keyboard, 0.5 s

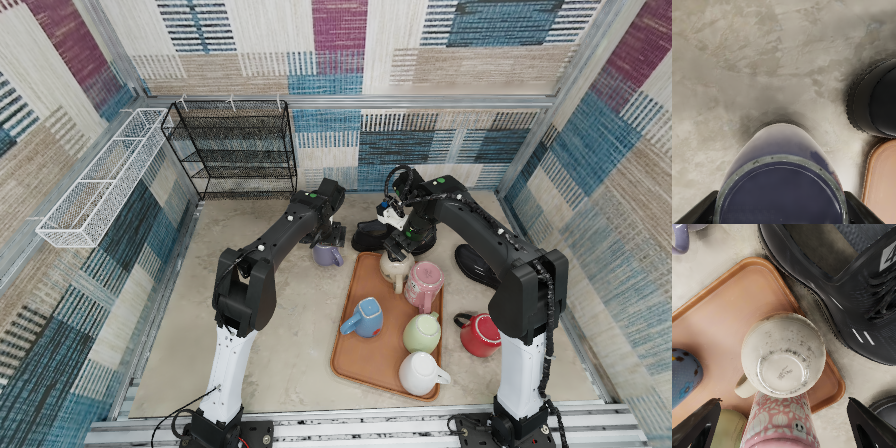R 175 659 453, -10 99 12, 74 0 67, 92. L -43 714 518, 6 95 29, 99 -1 -14, 82. Camera 799, -1 77 63, 100 1 0

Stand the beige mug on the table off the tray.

R> a1 f1 L> r1 w1 z10
